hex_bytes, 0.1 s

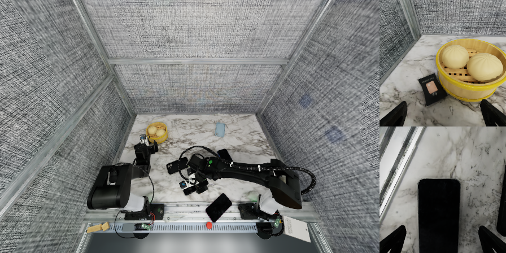R 20 740 195, -36 93 -8, -45 -10 89, 94. L -291 704 439, -22 36 91, 97 5 22, 94. Camera 795, 0 77 64, 100 0 0

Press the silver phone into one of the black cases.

7F380185283C7DB811000800800800800800800000
